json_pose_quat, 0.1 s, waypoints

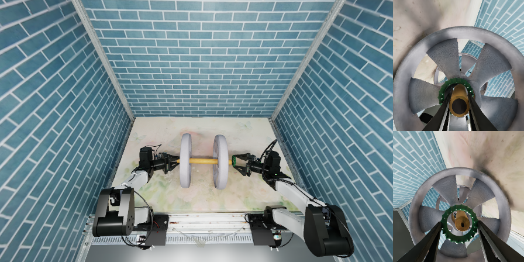R 269 -156 152, 46 84 -30, -57 2 -82, 61. L 282 163 141, 37 -89 -28, 57 -2 82, 29. Camera -109 75 879, 63 -2 -77, -1 -100 1
{"right": {"position": [0.269, -0.156, 0.152], "rotation": [0.592, -0.701, 0.398, 0.010], "gripper": 0.061}, "left": {"position": [0.282, 0.163, 0.141], "rotation": [0.600, 0.714, 0.360, -0.044], "gripper": 0.029}}

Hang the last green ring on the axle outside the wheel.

{"right": {"position": [0.263, -0.148, 0.152], "gripper": 0.056}, "left": {"position": [0.281, 0.162, 0.142], "rotation": [0.601, 0.713, 0.360, -0.042], "gripper": 0.000}}
